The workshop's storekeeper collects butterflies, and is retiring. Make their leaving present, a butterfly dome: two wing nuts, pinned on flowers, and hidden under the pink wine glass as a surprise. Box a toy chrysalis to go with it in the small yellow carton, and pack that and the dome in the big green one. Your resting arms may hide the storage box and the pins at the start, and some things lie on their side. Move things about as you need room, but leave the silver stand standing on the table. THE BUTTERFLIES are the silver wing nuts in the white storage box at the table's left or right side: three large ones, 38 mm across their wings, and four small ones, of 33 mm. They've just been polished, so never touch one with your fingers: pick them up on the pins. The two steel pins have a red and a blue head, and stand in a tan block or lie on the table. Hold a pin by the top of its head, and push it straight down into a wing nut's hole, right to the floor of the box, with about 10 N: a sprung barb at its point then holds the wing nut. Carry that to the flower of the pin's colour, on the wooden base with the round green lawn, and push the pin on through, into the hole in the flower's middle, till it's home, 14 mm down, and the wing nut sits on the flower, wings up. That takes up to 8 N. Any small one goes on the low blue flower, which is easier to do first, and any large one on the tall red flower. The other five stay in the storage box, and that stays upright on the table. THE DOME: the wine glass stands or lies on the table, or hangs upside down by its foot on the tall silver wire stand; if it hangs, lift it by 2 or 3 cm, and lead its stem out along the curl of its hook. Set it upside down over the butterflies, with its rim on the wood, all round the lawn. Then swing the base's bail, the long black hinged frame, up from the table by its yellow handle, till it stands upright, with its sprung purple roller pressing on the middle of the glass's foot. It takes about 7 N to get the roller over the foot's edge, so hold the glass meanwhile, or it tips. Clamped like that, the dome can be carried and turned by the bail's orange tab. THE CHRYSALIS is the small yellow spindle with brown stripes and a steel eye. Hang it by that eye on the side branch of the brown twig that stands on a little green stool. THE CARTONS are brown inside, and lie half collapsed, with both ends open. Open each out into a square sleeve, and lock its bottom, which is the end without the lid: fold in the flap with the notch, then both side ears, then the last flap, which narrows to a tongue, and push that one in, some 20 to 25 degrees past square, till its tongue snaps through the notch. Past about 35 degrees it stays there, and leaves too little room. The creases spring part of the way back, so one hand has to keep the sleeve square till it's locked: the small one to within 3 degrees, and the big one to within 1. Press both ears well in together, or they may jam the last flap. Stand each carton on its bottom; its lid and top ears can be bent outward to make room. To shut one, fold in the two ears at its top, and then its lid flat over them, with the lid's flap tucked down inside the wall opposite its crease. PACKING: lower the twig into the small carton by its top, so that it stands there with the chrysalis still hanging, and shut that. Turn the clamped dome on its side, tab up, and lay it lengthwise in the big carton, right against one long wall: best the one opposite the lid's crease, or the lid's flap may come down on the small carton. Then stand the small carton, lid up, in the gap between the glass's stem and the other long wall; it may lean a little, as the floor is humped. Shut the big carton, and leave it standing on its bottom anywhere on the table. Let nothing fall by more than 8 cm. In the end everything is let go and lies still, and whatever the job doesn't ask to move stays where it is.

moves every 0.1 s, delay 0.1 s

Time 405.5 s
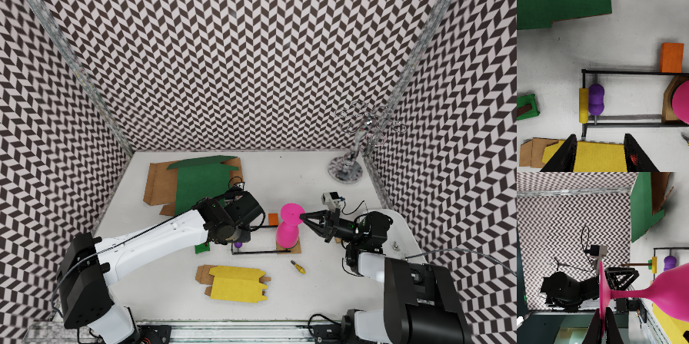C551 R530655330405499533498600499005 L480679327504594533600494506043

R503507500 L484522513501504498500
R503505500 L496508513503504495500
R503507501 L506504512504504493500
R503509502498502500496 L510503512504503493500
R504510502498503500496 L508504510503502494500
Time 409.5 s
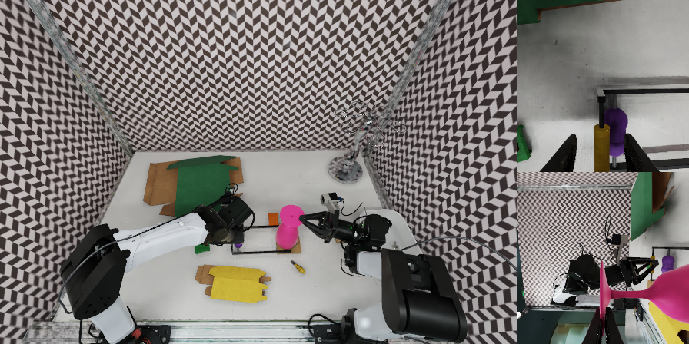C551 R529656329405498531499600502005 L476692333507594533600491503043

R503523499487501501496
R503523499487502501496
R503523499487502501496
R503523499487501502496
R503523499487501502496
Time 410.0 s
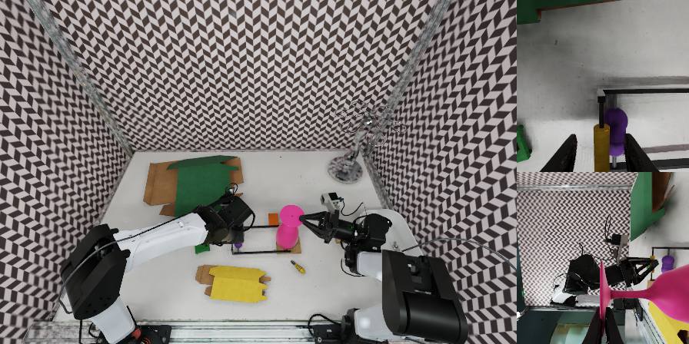C551 R529656329405498531499600502005 L476692333507594533600492503043

R503523499487501502496
R503523499487501502496
R503523499487501502496
R503523499487502501496
R503523499487502501496
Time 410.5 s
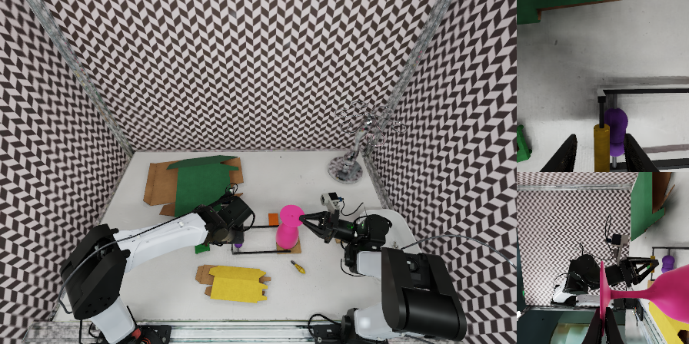C551 R529656329405498531499600502005 L476692333507594533600492503043

R503523499487502501496
R503523499487501502496
R503523499487501502496
R503523499487501502496
R503523499487501502496
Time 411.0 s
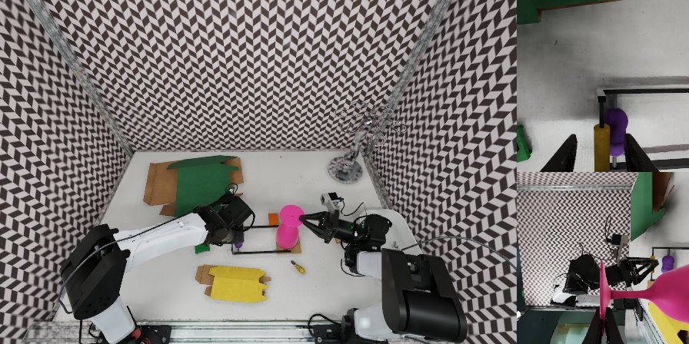C551 R529656329405498531499600502005 L476692333507594533600492503043

R503523499487501502496
R503523499487502501496
R503523499487502501496
R503523499487502501496
R503523499487501502496
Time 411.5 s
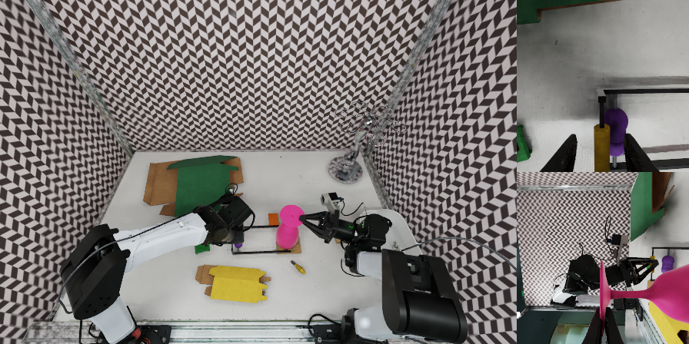C551 R529656329405498531499600502005 L476692333507594533600492503043

R503523499487501502496
R503523499487501502496
R503523499487501502496
R503523499487501502496
R503523499487501501496
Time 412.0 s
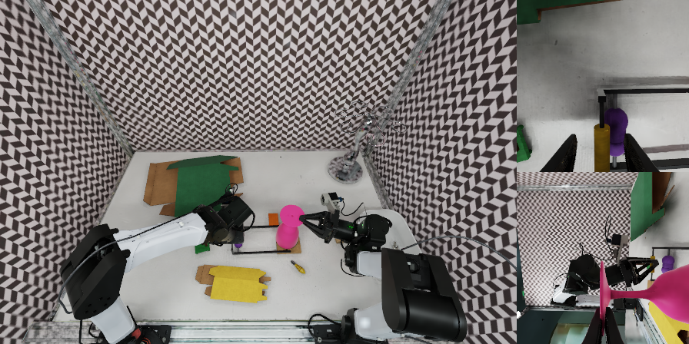C551 R529656329405498531499600502005 L476692333507594533600492503043

R503523499487501501496
R503523499487502501496
R503523499487502502496
R503523499487501502496
R503523499487501502496
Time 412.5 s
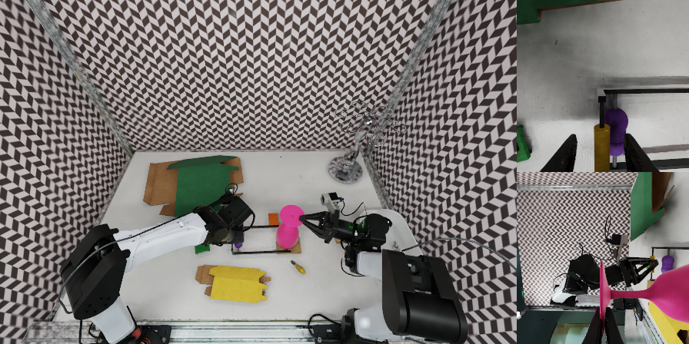C551 R529656329405498531499600503005 L476692333507594533600492503043

R503523499487501502496
R503523499487501502496
R503523499487502502496
R503523499487502501496
R502523499487501501496
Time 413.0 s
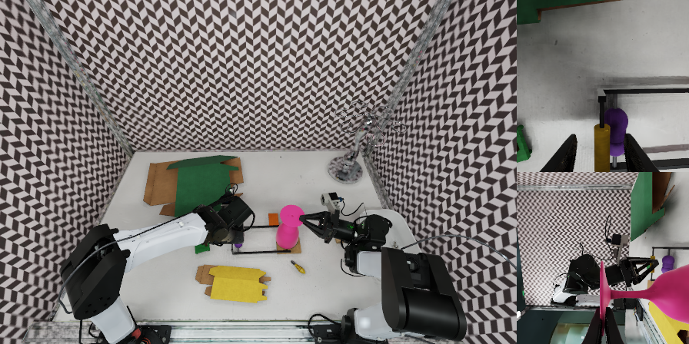C551 R529656329405498531499600503005 L476692333507594533600492503043

R502523499487501501496
R503523499487501502496
R503523499487501502496
R503523499487501502496
R502523499487501502496
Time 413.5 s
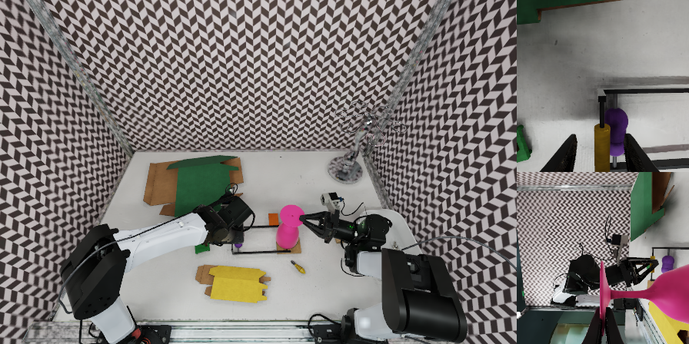C551 R529656329405498531499600502005 L476692333507594533600492503043

R502523499487501502496
R502523499487501501496
R502523499487501501496
R503523499487501501496
R503523499487501502496
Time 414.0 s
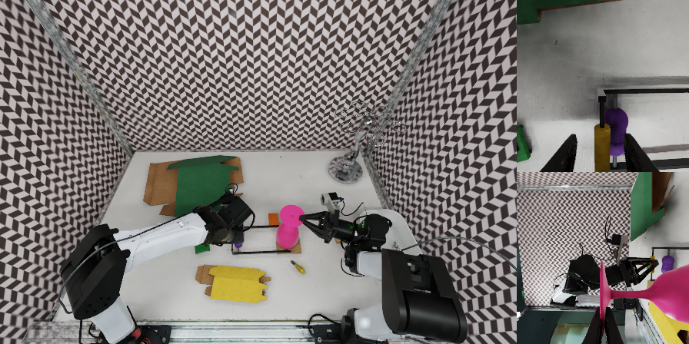C551 R529656329405498531499600502005 L476692333507594533600492503043

R503523499487501502496
R503522499487502502496
R503522499487502502496
R503523499487502502496
R501516498489501501496
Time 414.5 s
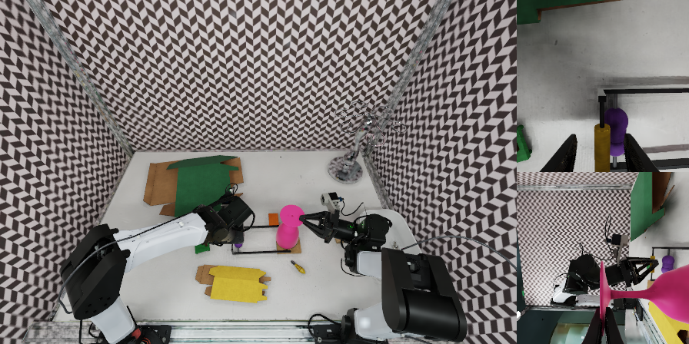C551 R529656329405498531499600503005 L476692333507594533600492503043

R499510499491501501496
R499504499493502501496
R499499500496502500496
R501499500496502500496
R504500500497501500496
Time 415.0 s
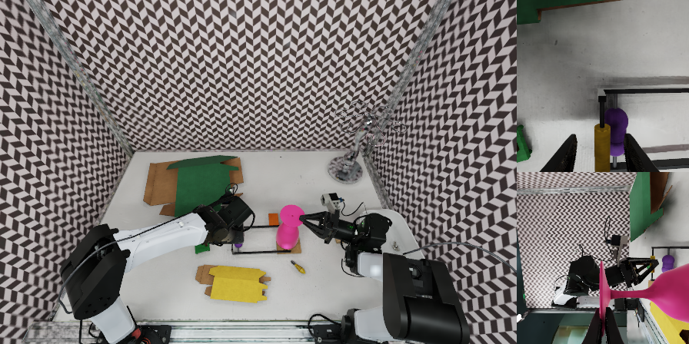C551 R529656329405499532499600500005 L476692333507594533600492503043

R506501501
R507500501
R506500502
R505500502
R503503501
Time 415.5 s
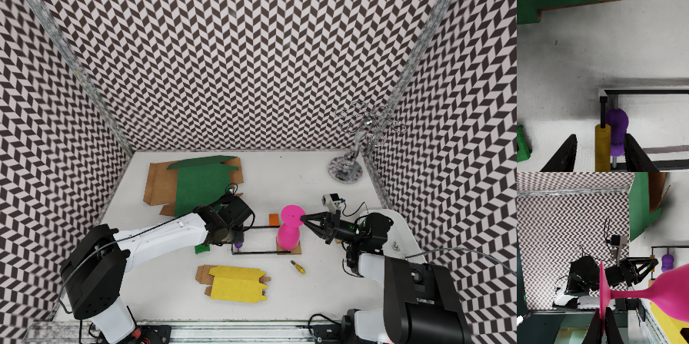C551 R530656329405499532499600499005 L476692333507594533600492503043

R502506502
R502508501
R501510500
R501507500
R501507500497501501496
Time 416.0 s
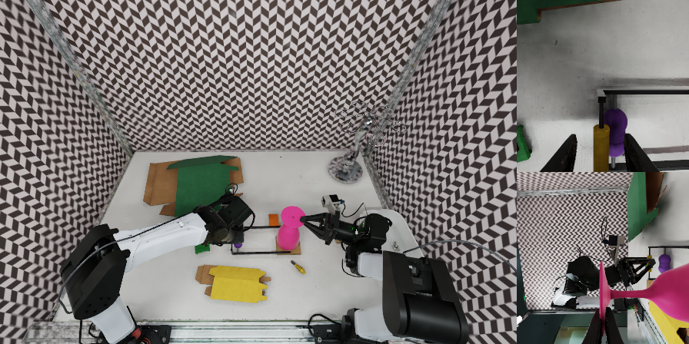C551 R530658329405499532499600499005 L476692333507594533600492503043

R502510500494501501496
R502512500492501501496
R502515499490501502496
R501515499490501502496
R502514499490501502496
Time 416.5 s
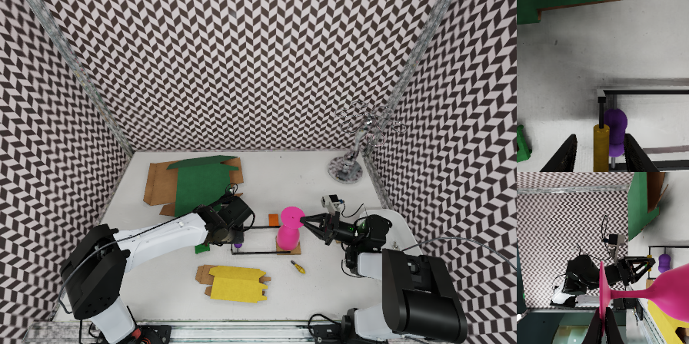C551 R530658329405499531499600500005 L476692333507594533600491503043

R502514499490501502496
R502514500490501502496
R501514499490501502496
R501514499490501502496
R502514500490501501496
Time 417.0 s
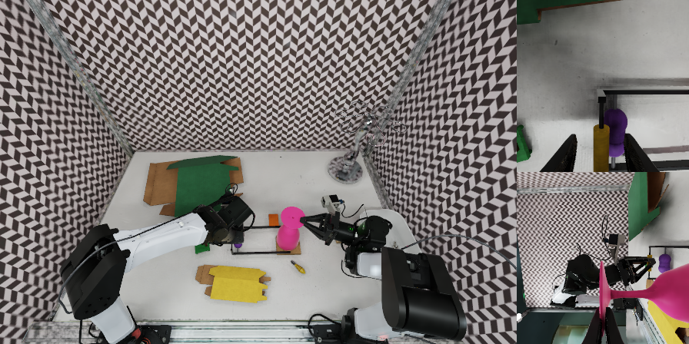C551 R530658329405499531499600501005 L476692333507594533600491503043

R502514500489501501496
R502514500490501501496
R502514500490501502496
R502514500490501502496
R502514500490501502496
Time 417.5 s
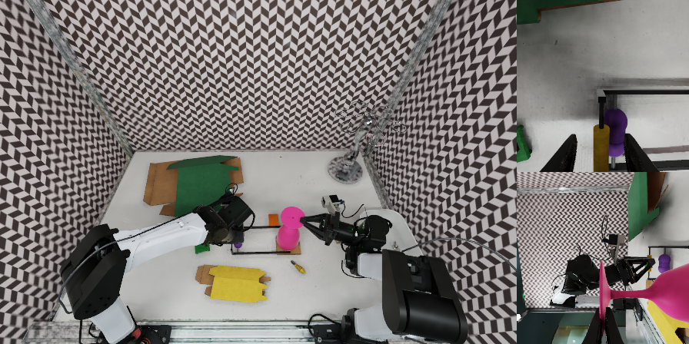C551 R530658329405499532499600500005 L476692333507594533600491503043

R501514500490501502496
R501514499490500502496
R502514499490500502496 L500500500500500500495
R502514500490501501496 L500500500500500500495
R502514500490501501496 L500500500500500500494
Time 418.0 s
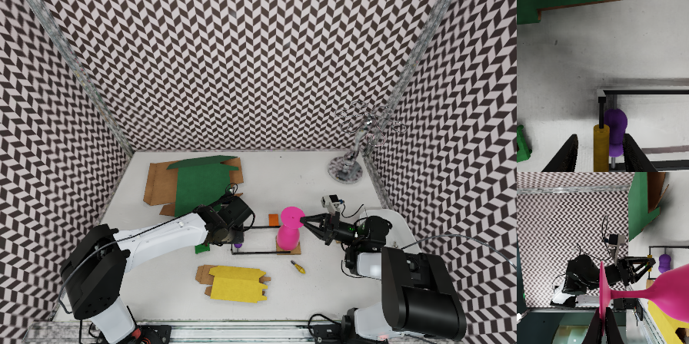C551 R530658329405499532499600500005 L476692333507594533600491503040

R501514499490501501496 L500500500500500500494
R502514500490501501496 L500500500500500500494
R502514500490501502496 L500500500500500500494
R502514500490501502496 L500500500500500500494
R502514500490500502496 L500500500500500500494
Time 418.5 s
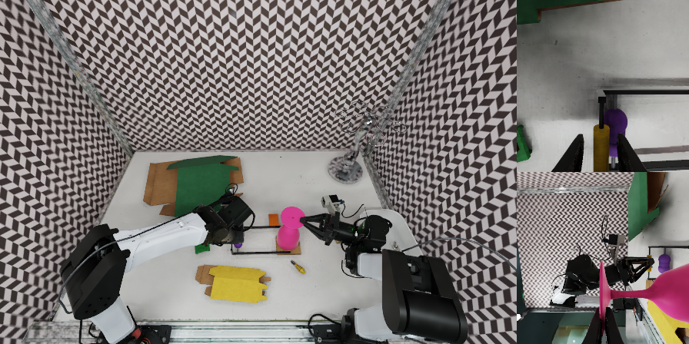C551 R530658329405499532499600500005 L476692333507594533600491503029

R502514499490500502496 L500500500500500500494
R502514499490501502496 L500500500500500500494
R501514500490501502496 L500500500500500500494
R501514500490501501496 L500500500500500500494
R501514499489501501496 L500500500500500500494
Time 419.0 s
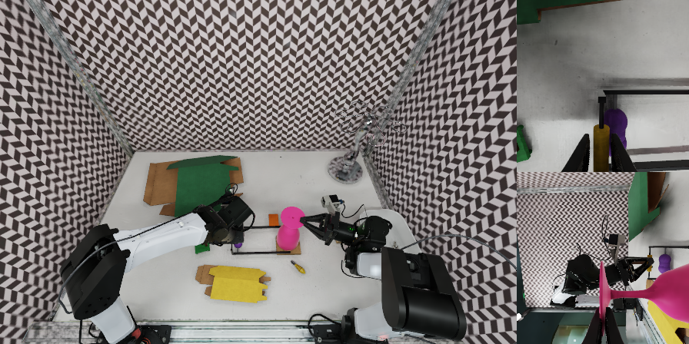C551 R530658329405499532499600500005 L476692333507594533600491503018

R502514500490501501496 L500500500500500500494
R502514500490501502496 L500500500500500500494
R502514500490501502496 L499500500500500501495
R502514500490500502496 L499500500500500501495
R502514499490500502496 L499500500500500501495
